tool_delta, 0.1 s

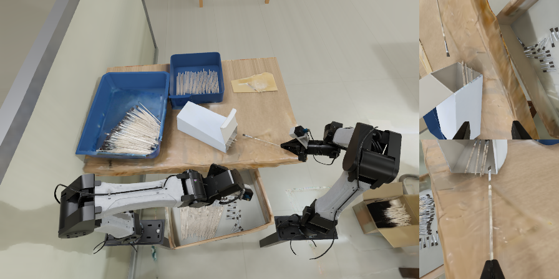R 290 813 419, -83 46 30, 37 6 93, 2. L 32 725 267, 29 75 59, -32 66 -68, 39. Camera 861, -2 87 49, 100 2 0

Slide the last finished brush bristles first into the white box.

R507494505490502499498 L500500500500500500501
